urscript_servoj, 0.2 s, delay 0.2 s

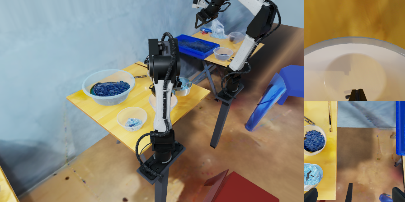R joints -12 76 99 -84 -7 -12, 274 -350 328, 50 1 -87, 2 -100 0, 94. L joints -46 100 60 -44 12 63, 199 58 41, -8 -22 -97, -94 33 0, 3. Camera -280 681 676, 52 -58 -62, -74 -67 0
servoj([-0.2179, 1.3320, 1.7313, -1.4626, -0.1143, -0.2058]) # right
rq_move(0) # right
servoj([-0.7948, 1.7521, 1.0545, -0.7703, 0.2072, 1.1001]) # left
rq_move(246) # left

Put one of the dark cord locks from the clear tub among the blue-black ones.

servoj([-0.7961, 1.7835, 1.0282, -0.7220, 0.2320, 1.1135]) # left
rq_move(151) # left
